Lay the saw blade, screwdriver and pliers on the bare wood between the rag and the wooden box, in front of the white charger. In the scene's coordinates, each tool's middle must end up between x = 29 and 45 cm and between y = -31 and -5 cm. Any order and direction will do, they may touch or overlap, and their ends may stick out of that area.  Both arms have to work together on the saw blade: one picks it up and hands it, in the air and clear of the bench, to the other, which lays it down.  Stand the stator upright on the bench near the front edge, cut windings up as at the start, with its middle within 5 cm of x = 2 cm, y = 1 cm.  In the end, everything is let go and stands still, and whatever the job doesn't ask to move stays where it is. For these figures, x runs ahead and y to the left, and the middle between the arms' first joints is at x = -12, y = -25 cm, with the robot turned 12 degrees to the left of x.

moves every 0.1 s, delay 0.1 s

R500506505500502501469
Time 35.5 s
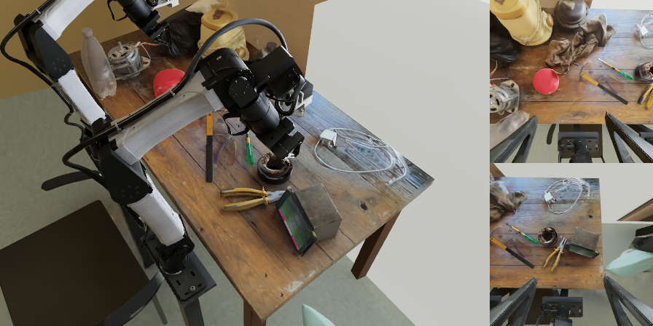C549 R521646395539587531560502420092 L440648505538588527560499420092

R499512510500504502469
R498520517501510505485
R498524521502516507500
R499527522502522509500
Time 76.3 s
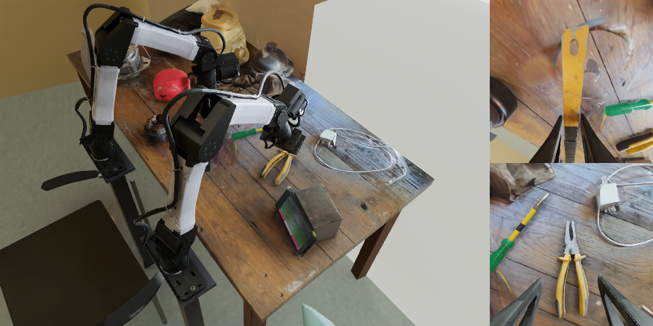C549 R533707452524588541585502447074 L472711484499600499600501508023

hold
R495495498500500500491
R489490497500499500491
R480483494500498499495
R472474495502497498500
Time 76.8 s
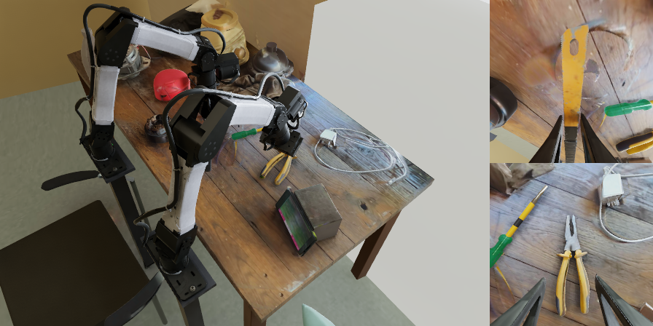C549 R531709450522590539585502447066 L472711484499600499600501508023

R465465496504495497500
R463463497504495496500
R462468495504494497500
R461472494503493497500
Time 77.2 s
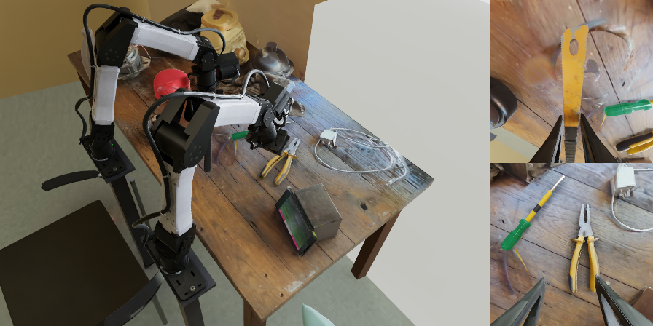C549 R519703447520590539587502451066 L472711484499600499600501508023

R461475493503491498500
R461475493503490498500
R460476493504489498500
R459477494504489498500
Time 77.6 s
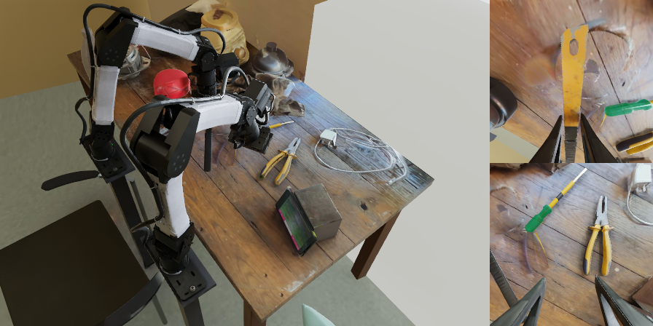C549 R507699444516590540591502459066 L472711484499600499600501508023

R458479494504488498500 L505496498500501500490
R458481494504488498500 L510491496
R461484493504488498500 L518486495500503500490
R464486493504488498500 L522485492500505500490
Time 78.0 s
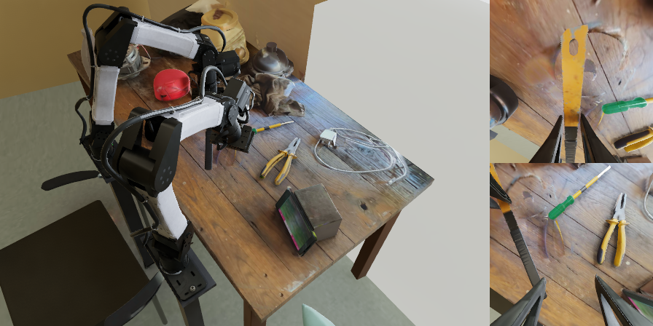C549 R494696441512590542595502469066 L473708484500600500600500507022

R469491494504488498500 L521491491499506502490
R473495496504488499500 L517497491499507503490
R482500498504489499500 L515501493499508503490
R488502502504490499500 L513501493499509503490
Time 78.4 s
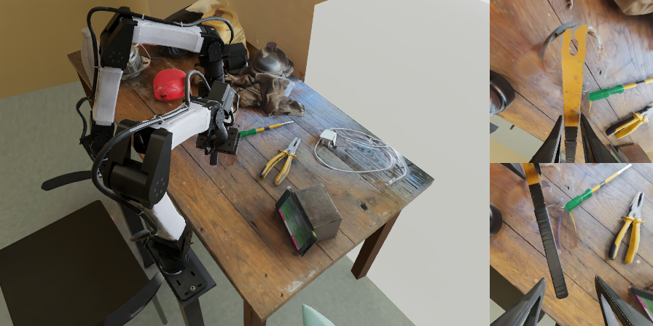C549 R485696438509590543598501478066 L480701483502600500600498503022

R492502503505490499500 L511502494499509503490
R493501504505491499500 L510503494499509503490
R494498504504492499500 L507506495499507503490
R496497504504494500500 L507507495499506503490
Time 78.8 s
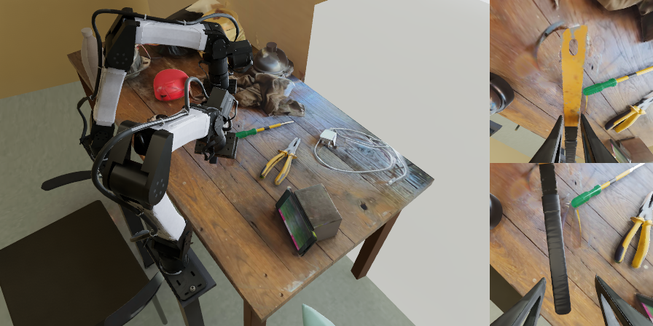C549 R483700437506589544599501484066 L483698481502600500600498495022

R497498504504495500500 L506507495499504504490
R496500503503495500500 L506507495499504504490
R496502503503496500500 L507506495499503503490
R497503504503496500500 L507506495499503503490
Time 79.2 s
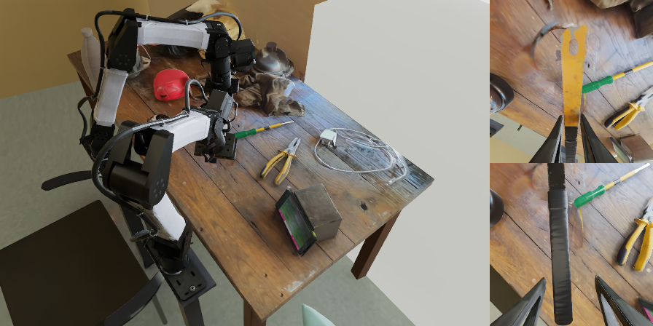C549 R483701438505589546599501487066 L485697481502600500600498493022

R497503503502497500500 L507506495499502503490
R497500502502497500500 L505509496499502503490
R497497503502497500500 L503510496499502504490
R498496503503497500500 L502511497498502504490
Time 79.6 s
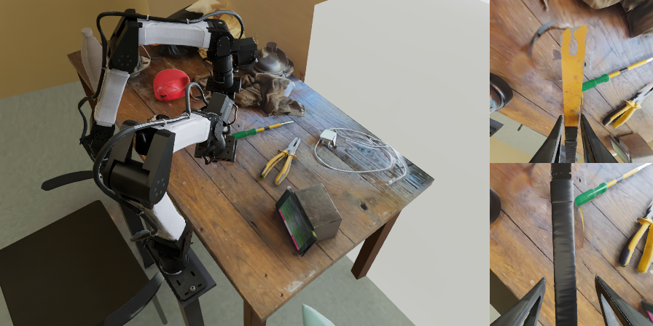C549 R483703437505589546599501487066 L486696480502600500600498492022

R498495504503497500500 L502511497499502503490
R498495503503497500500 L502511497499502503490
R498496503502497500500 L501511497499502503490
R498496502 L501510497499501503490
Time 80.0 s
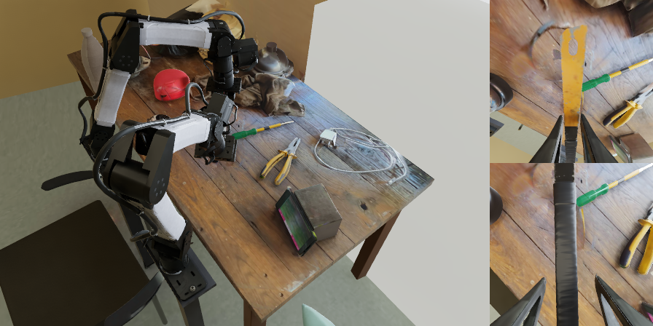C549 R482703438504588546599501489066 L486697480500600500600500492022

R499496502 L501506498
R500496502 L501502499
R501496501
R501497501
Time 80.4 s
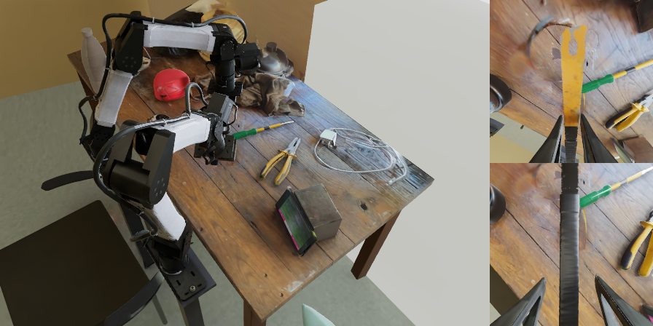C549 R482703438503588547600502490066 L486699480499600499600501491022

R501497501
R501497501
R500498501
hold
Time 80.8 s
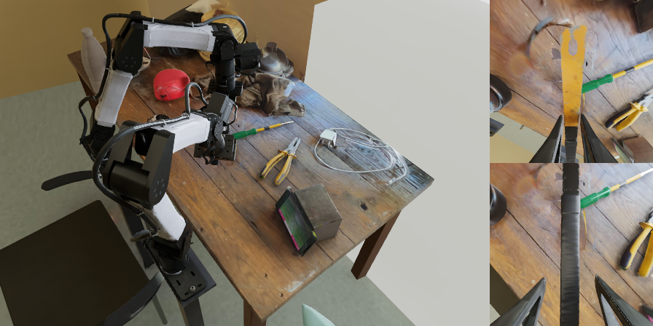C549 R482702438503588547600501490066 L486699480499600499600501491022

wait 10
R501499500500501500460
R501499500500501500460
R501499501500501500460
R501499500500501500472
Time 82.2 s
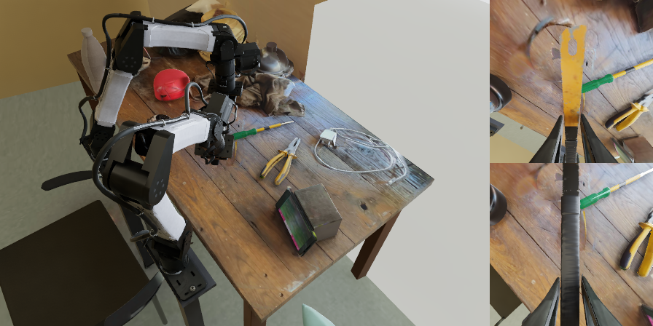C549 R482702438503588548600501490025 L486699480499600499600501491022

R501499501500501500477
R501499500500501500477
R501499501500501500477
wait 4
L500500500500500500524
L500500500500500500524
L500500500500500500520
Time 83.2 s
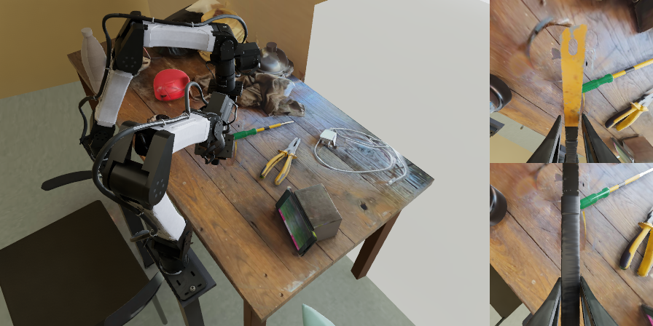C549 R482702438504588548599502489023 L486699480499600499600501491035

R499502499
R499503498
R499503498
R499503498 L500493500
R499503498 L500486500
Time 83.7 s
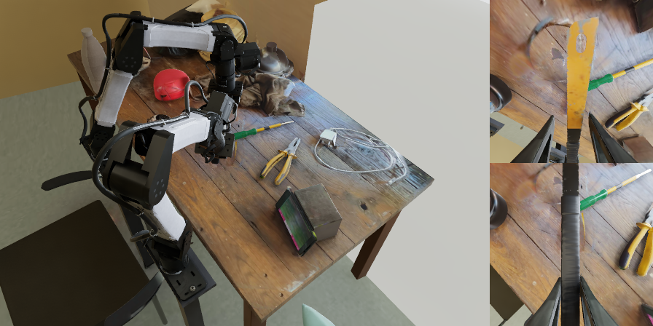C549 R482701439504588548599502488023 L486698480498600499600502491045

R499503498 L501475500500500498540
R500503498 L501469500500500497540
R499503498 L493466498501500493526
R499503498 L487464496503500490508
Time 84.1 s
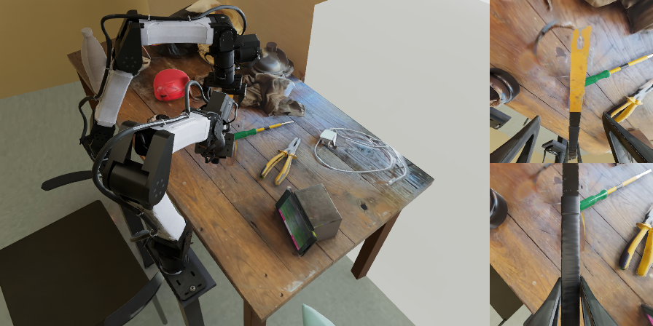C549 R482701439504588548599502489023 L486691479498600499600502491086

R501497500500504500490 L475463494503500490500
R504491502500510500490 L469463492502500491500
R512489509500517500490 L477477494502500494500
R519486519501523500490 L487491497
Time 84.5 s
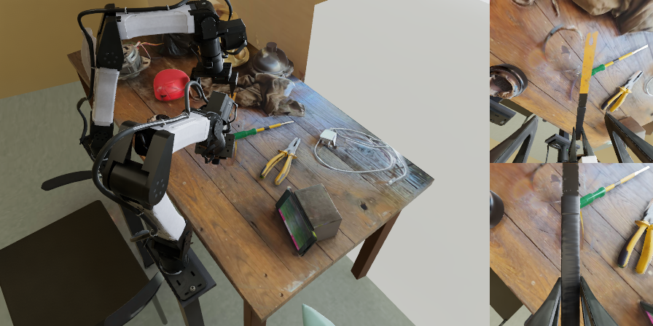C549 R483701438506588547599501485023 L479680478507600501599493491091

R526491527502526500490 L492500498
R528501527501528501490 L494502499
R527509526501529501490 L495501499
R527512527502529500490 L495501499
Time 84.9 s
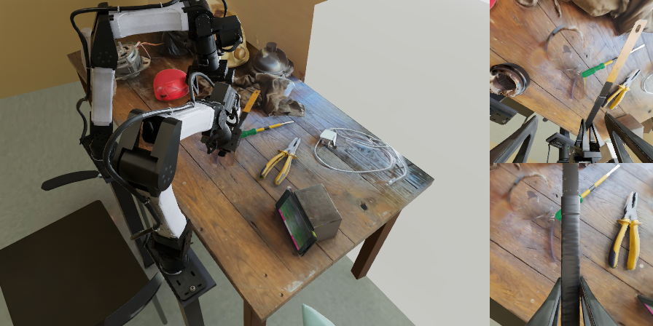C549 R490701445517589543593500463023 L478679477508600501599492491091

R525515525502529500490 L496499500
R525518523502529499490 L498497500
R522522520502530499490 L499497501
R519525518502530499490
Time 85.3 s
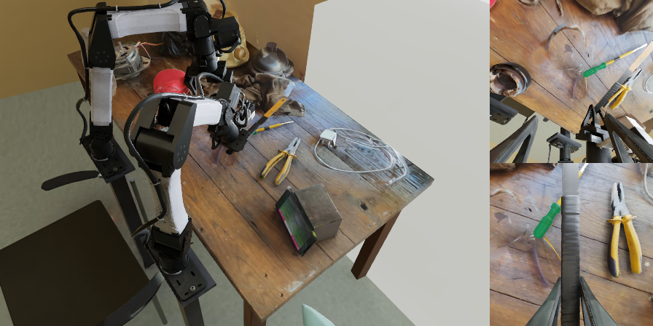C549 R498709452528589537580500440023 L477679477508600502599492491091

R515524513502528499490
R512523510503526498490
R508516508503519498490
R506512507503513498490
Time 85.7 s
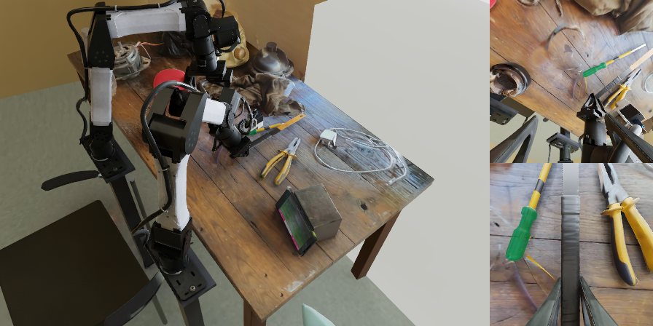C549 R501719454536589527561499421023 L477679477509600502599492491091

R505507506503508498490
R503506506502505498490
R501508503500503499490
R500510501
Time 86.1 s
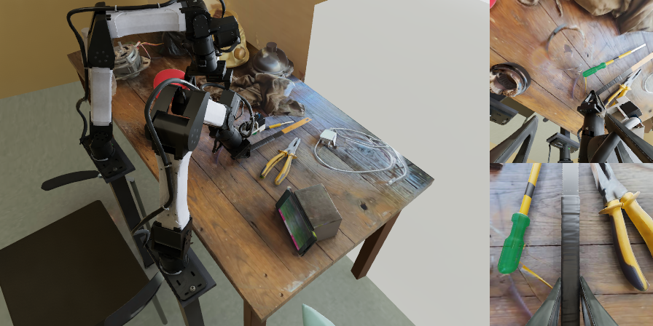C549 R502721456538588527558500418023 L477679477509600502599492491091

R500507501
R500505501
R500505500500502499521
R500505500500502499521
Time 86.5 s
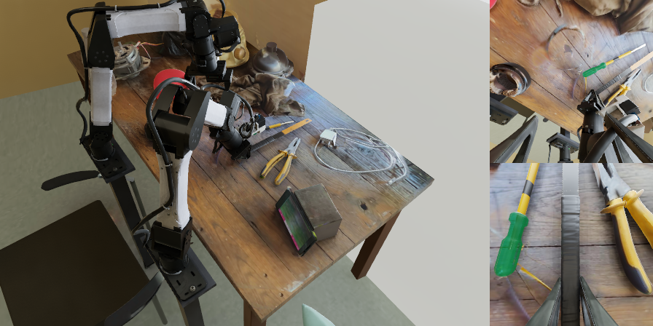C549 R503722456538588528558501418024 L477679477509600502599492491091

R499505499499502499518
R498506497
R498505498
R499503498
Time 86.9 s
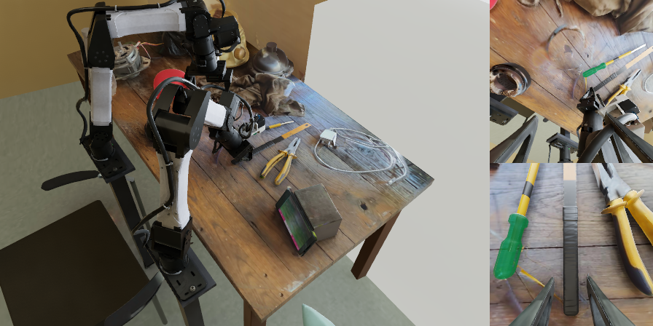C549 R503722457540588527556500417043 L477679477508600502599492491091

R500494498
R500487499
R500473500
R501459504
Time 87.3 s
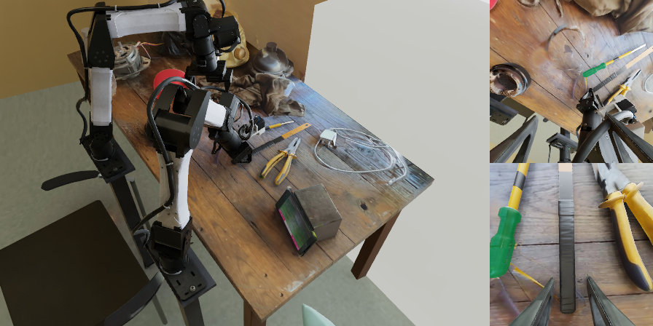C549 R502723454539590522556496417043 L477679477508600502599492491091

R499451503506500498540
R499448504509500497540
R498453501508500498527
R499464501506500498509
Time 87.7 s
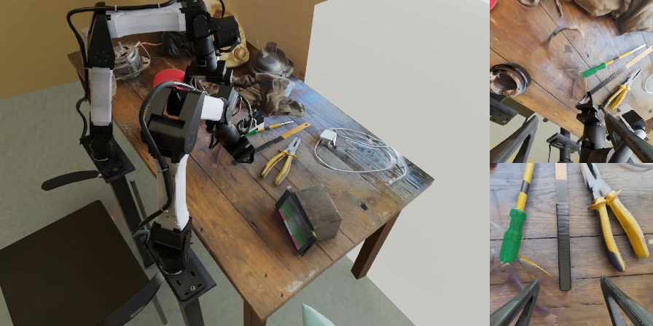C549 R501715451539590522556496417084 L477679477508600502599492491091

R498471501506500498500
R498473500506499498500
R498473498506499499500
R497477496505500499500
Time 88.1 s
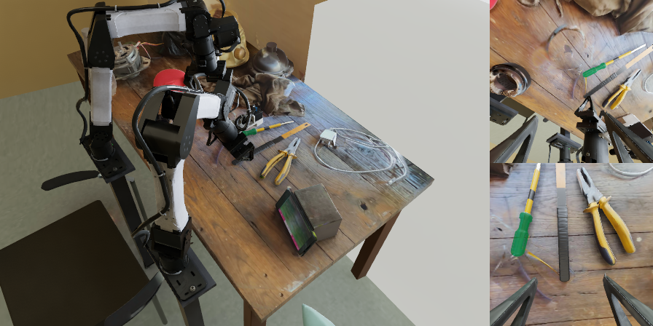C549 R500708450540589524556498417090 L477679477508600502599492491091

R497482494503499499500
R496485493
R496486492
R496486494
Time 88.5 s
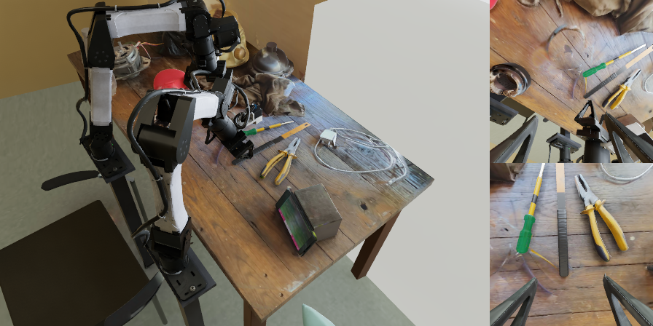C549 R499706449540589524556498417090 L477679477508600502599492491091

R497487496
R498489497
R499490498
R499490498
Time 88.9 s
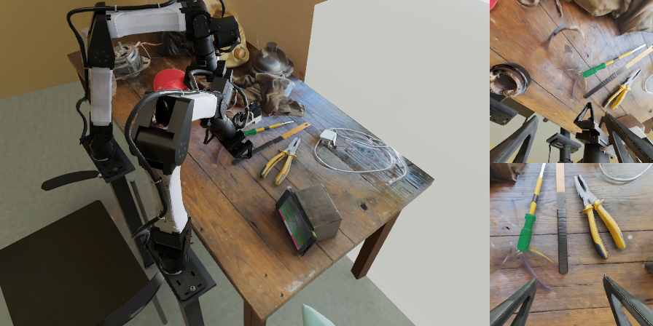C549 R499705448540588525556498417090 L477679477508600502599492491091

R499490498
R499490498
R499492499
R499496499
hold
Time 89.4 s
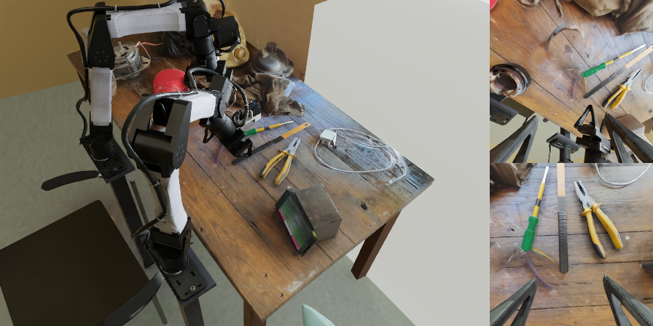C549 R499703448540588527556499417090 L477679477508600502599492491091

hold
hold
hold
hold
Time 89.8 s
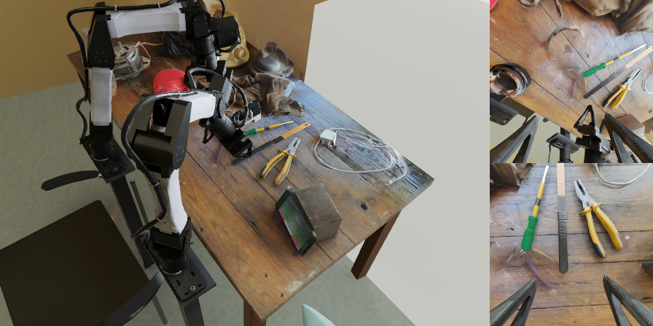C549 R498703447540588526556499417090 L477679477508600502599492491091

hold
hold
hold
hold
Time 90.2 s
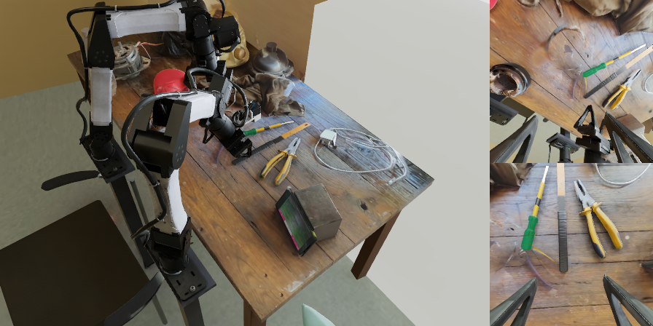C549 R498703447540588526556499417090 L477679477508600502599492491091

hold
hold
hold
hold
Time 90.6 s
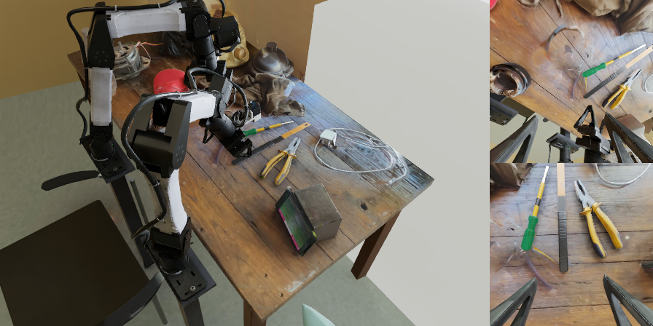C549 R498703447540588526556499417090 L477679477508600502599492491091

done
